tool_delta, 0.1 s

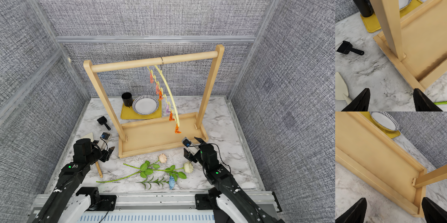R 128 750 380, -35 44 83, 68 -49 55, 81. L -329 755 373, 21 62 76, 89 19 -41, 63. Camera 882, 0 77 63, 100 0 0

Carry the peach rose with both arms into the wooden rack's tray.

R511474491511491478498 L489537477485490512491
